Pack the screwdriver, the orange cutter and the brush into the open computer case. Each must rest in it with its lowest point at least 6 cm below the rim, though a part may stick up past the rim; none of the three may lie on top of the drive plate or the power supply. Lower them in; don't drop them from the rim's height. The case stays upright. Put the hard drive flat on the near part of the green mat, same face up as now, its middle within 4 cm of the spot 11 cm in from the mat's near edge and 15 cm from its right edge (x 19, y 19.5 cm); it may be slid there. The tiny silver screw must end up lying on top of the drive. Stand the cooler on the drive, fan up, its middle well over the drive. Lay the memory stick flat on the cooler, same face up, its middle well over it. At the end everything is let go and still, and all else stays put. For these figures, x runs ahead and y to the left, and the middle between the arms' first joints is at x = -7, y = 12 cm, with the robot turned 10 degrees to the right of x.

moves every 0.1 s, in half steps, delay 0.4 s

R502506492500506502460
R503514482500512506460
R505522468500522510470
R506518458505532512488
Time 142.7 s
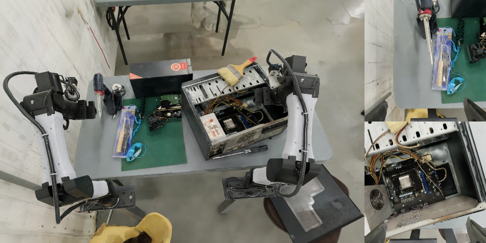C560 R582672374496590543600500508092 L405672360495588547600501508092

R508522448507540516494
R509530442507546518500
R509534440505550520500
R507536442505552522500
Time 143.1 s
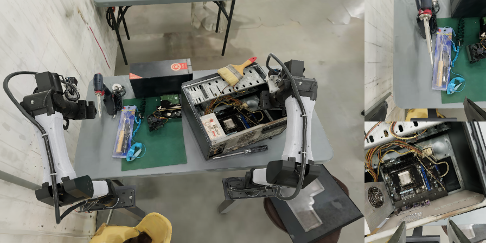C560 R583677369496592540600503501041 L405672360495588547600501508092

R508536444505554524500
R508538444505554524500
R504540448505552524500
R502540452507550524500
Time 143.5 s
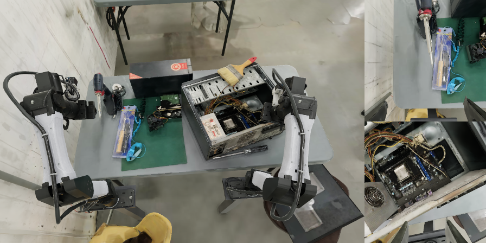C560 R584684360499591541598510481041 L405672360495588547600501508092

R500544462507550524500
R499546468507550524500
R495550476505550524500
R495552482505552524500
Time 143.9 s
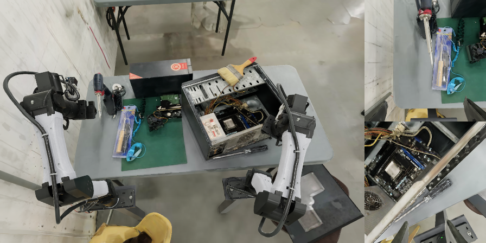C560 R586692349501592540587518455041 L405672360495588547600501508092

R494556492505552524500
R494558498505554524500
R492556504503552522500
R490550508503548520500
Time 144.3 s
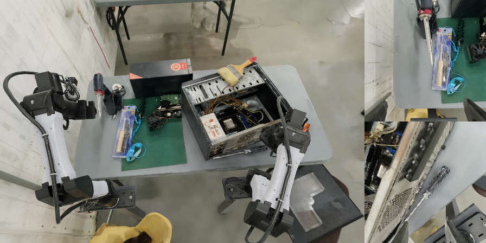C560 R586701342503591541571527435041 L405672360495588547600501508092

R492542510503542516500
R494534508503538514500
R496526508502532510500
R498518508502526508500
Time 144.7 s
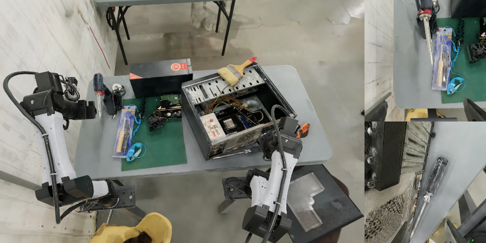C560 R584712342502591541550534421041 L405672360495588547600501508092

R500514508504522504500
R500512508504518504500
R500512508502516504500
R500512508502514502500
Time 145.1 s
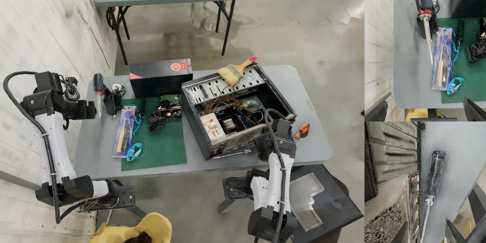C560 R583718343502592540534537413041 L405672360495588547600501508092

R500512508502512502500
R500508506502510502500
R502502504502506500500
R502500504
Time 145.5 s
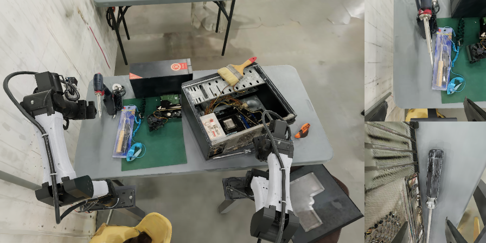C560 R582721344503592540526538411041 L405672360495588547600501508092

R502498504
R502498504
R502498504
R500498504
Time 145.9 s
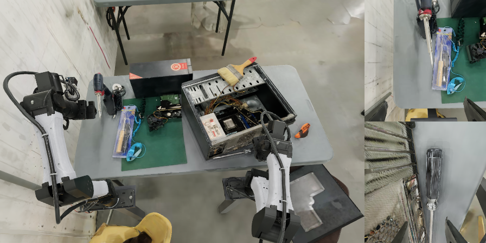C560 R582722344503592540522538410041 L405672360495588547600501508092

hold
hold
hold
hold
R504516508498502500500
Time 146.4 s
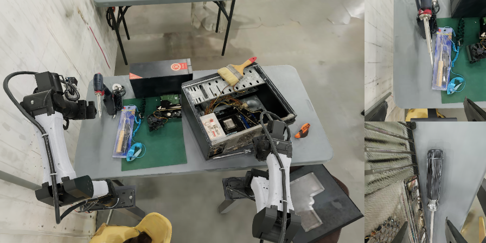C560 R582722345504591540522539410041 L405672360495588547600501508092

R507532514496502500500
R509552514490504500500
R509558512488504501500
R508554510488504499500
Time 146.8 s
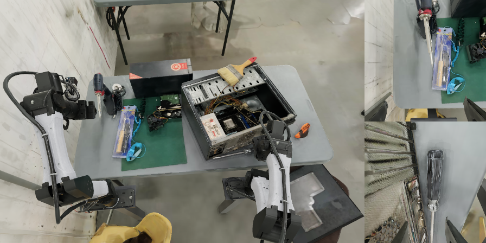C560 R583723345504591542521540411041 L405672360495588547600501508092

R504536504492504498500
R504530498490502498500
R504526496492502498500
R504528494490502498500
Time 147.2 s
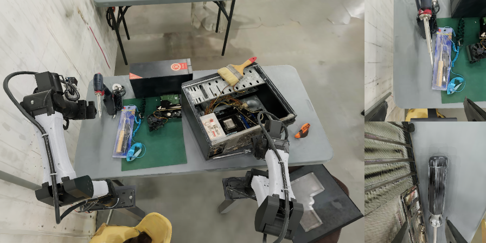C560 R584730349505592539520537409040 L405672360495588547600501508092

R504524492492500500500
R502518496494500500500
R502516496492500498500
R504516494490500498500
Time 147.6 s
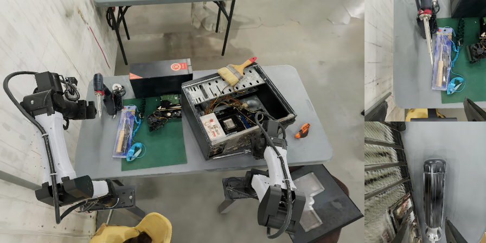C560 R585735349506593535520533408040 L405672360495588547600501508092

R504518494490500498500
R502516496492500498500
R502510496494500498500
R500506496
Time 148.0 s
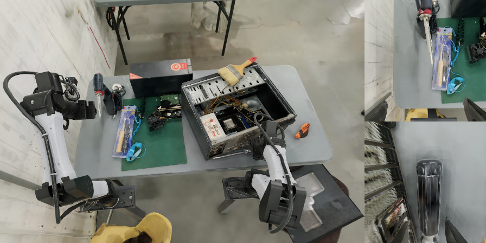C560 R585738349507595532519530407040 L405672360495588547600501508092

hold
hold
hold
hold
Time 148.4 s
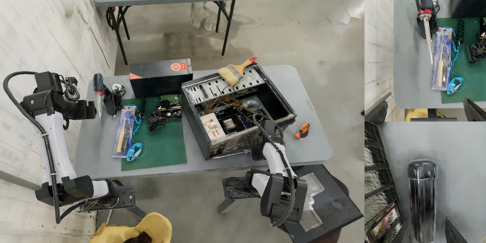C560 R585740348507596528520526405040 L405672360495588547600501508092

R500502498498500500460
R500502498498500500460
R500502496498500500474
R500500496498500500474
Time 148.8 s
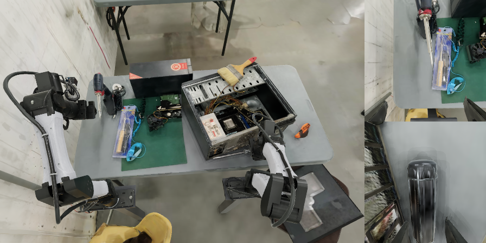C560 R585740348507596527520525405040 L405672360495588547600501508092

R500500496498500500474
R500486494
R502470494
R502440494504500500490
R504412508512500499490
R509380524520500497490
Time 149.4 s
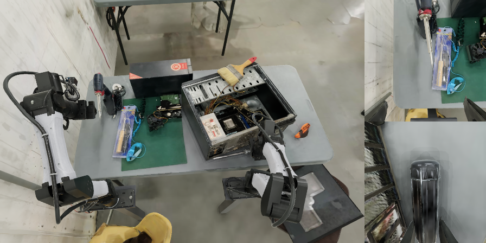C560 R585740348508596527520525405026 L405672360495588547600501508092

R513364527520498495490
R515360523516498493490
R517360523512498491490
R523362523508500490490
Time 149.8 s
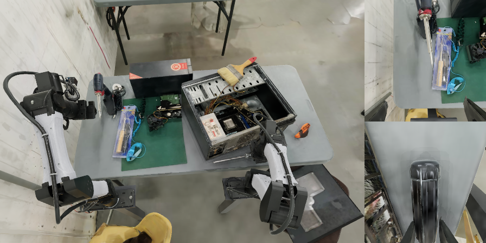C560 R584732342507598521519519404026 L405672360495588547600501508092

R527364523503500488490
R531368523499502486490
R533368523499502484490
R527408519503502486490
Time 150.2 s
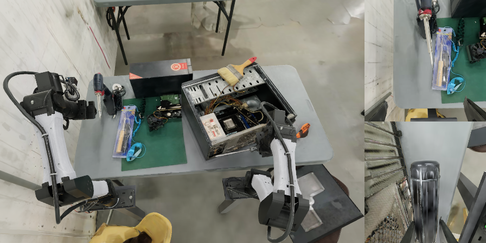C560 R585711342508597521519519404026 L405672360495588547600501508092

R519448517510500490490
R512472507510500494490
R508476508508500496490
R506476508508500496490
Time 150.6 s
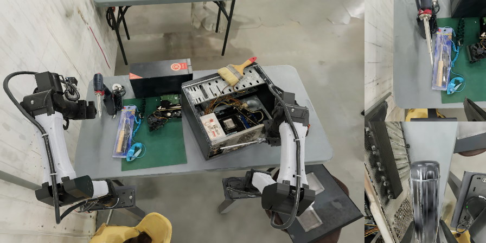C560 R588695344513598514519512403026 L405672360495588547600501508092

R506476508510500498490
R506484506508500498490
R504490504
R502492502
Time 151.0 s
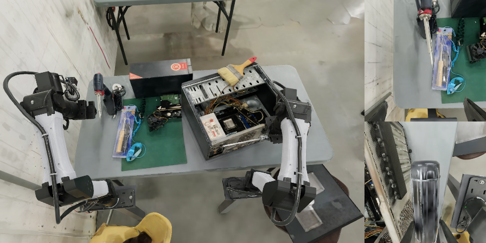C560 R589692345515598515519512403026 L405672360495588547600501508092

R500494502
hold
hold
hold
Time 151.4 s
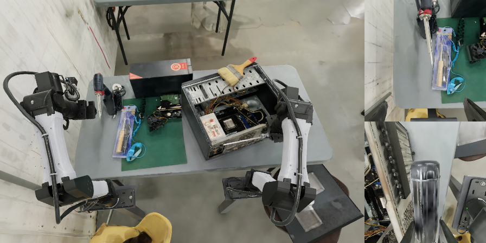C560 R590691345516597517519514403026 L405672360495588547600501508092

hold
R497500518500504502490
R493498534498508502490
R489500559498516504490
R483502577496524504490
R486504557496522504490
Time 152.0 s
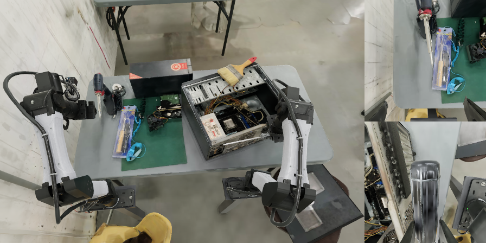C560 R590690345516597518520515403026 L405672360495588547600501508092

R487504561498526502490
R483500567498528502490
R481502577498528504490
R479516577496528504490
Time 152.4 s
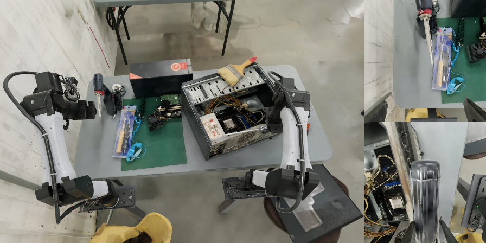C560 R588690355515598515515513402026 L405672360495588547600501508092

R477524575496526504490
R475526573496524502490
R475542565496518502490
R475556559496514500490
